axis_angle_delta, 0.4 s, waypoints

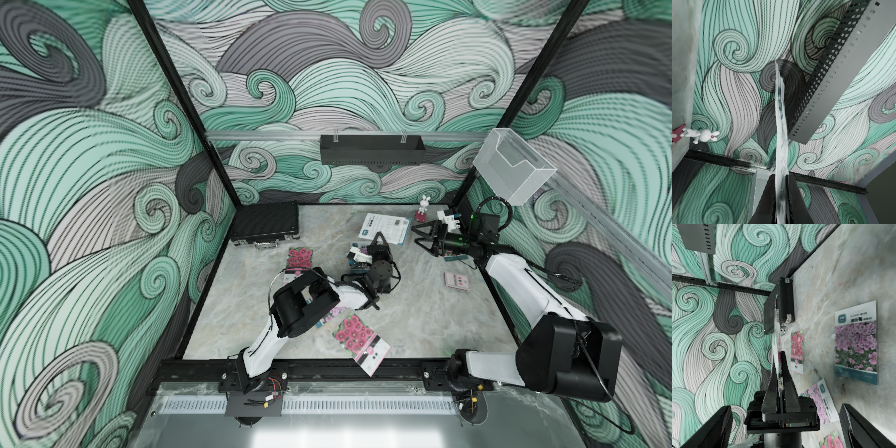R 362 -209 242, 50 80 -34, 3 -40 -92, 72. L 391 -96 202, 99 -9 9, -5 38 92, 5. Camera -54 60 795, 64 0 -77, 0 -100 0

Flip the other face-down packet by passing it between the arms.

right position: 0.2 0.1 0.1; rotation: 0.85 -0.18 0.50 0.6; gripper: 7.2
left position: 0.0 -0.1 -0.4; rotation: -0.03 0.59 -0.81 0.6; gripper: 0.0
